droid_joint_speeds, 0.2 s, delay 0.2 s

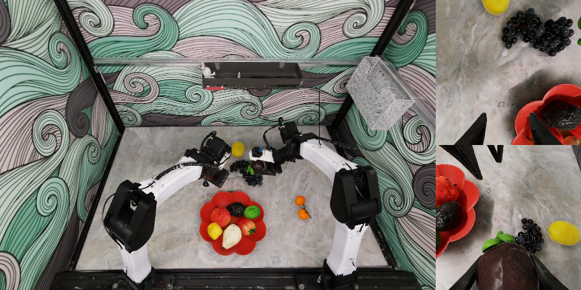R joints 13 114 90 -49 -42 -77, 398 -98 133, 7 70 -71, 99 5 15, 56. L joints -34 104 82 -44 -2 -1, 357 61 125, 36 -21 -91, -55 -84 -3, 53. Camera -119 59 883, 64 0 -76, 0 -100 0

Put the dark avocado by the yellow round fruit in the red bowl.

[0.12, -0.50, -0.55, 0.07, 0.03, 0.05, 0.83, 0.08, 0.38, 0.22, 0.31, -0.06, -0.20, 0.43]
